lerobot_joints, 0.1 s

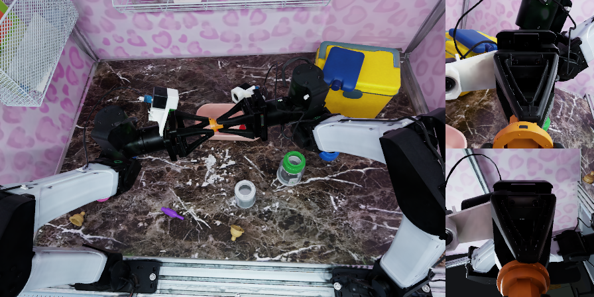R joints 28 110 60 52 -77 107, 299 40 228, -25 97 0, -28 -7 -96, 19. L joints -14 84 30 53 61 -15, 293 77 225, 25 -97 -1, -93 -24 29, 39. Camera -4 -8 699, 46 9 -88, 4 -100 -8
{"right_j1.pos": 28.0, "right_j2.pos": 109.8, "right_j3.pos": 59.6, "right_j4.pos": 51.9, "right_j5.pos": -76.9, "right_j6.pos": 107.4, "right_grip.pos": 20, "left_j1.pos": -14.2, "left_j2.pos": 84.0, "left_j3.pos": 30.0, "left_j4.pos": 53.4, "left_j5.pos": 61.5, "left_j6.pos": -15.4, "left_grip.pos": 42}

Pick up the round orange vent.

{"right_j1.pos": 27.9, "right_j2.pos": 109.8, "right_j3.pos": 59.6, "right_j4.pos": 51.9, "right_j5.pos": -76.8, "right_j6.pos": 107.4, "right_grip.pos": 15, "left_j1.pos": -14.2, "left_j2.pos": 84.1, "left_j3.pos": 30.0, "left_j4.pos": 53.6, "left_j5.pos": 61.5, "left_j6.pos": -15.5, "left_grip.pos": 0}
